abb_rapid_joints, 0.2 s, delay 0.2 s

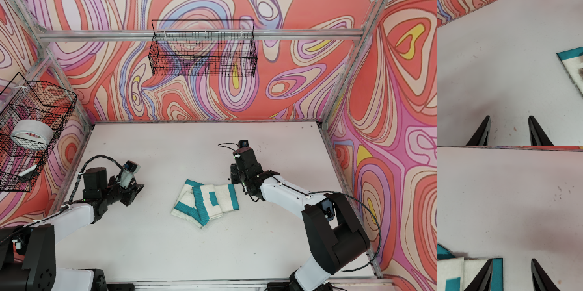R joints 28 93 55 -8 14 16, 399 -141 115, 71 11 -69, 12 -99 -3, 41. L joints 1 80 31 8 24 27, 353 246 88, 70 -39 -60, -54 -83 -10, 41. Camera -123 -55 887, 63 0 -77, -1 -100 0
T_ROB_R: MoveAbsJ [27.9,92.7,54.7,-7.6,14.1,15.9], vmax, fine, tool0;
T_ROB_R: g_MoveTo 40.6;
T_ROB_L: MoveAbsJ [1.1,80.0,30.7,8.3,23.8,26.5], vmax, fine, tool0;
T_ROB_L: g_MoveTo 41.1;

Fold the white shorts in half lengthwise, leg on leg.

T_ROB_R: MoveAbsJ [33.4,100.9,70.1,-26.7,7.9,21.1], vmax, fine, tool0;
T_ROB_R: g_MoveTo 39.8;
T_ROB_L: MoveAbsJ [0.3,82.3,38.5,-6.5,32.1,40.3], vmax, fine, tool0;
T_ROB_L: g_MoveTo 40.2;
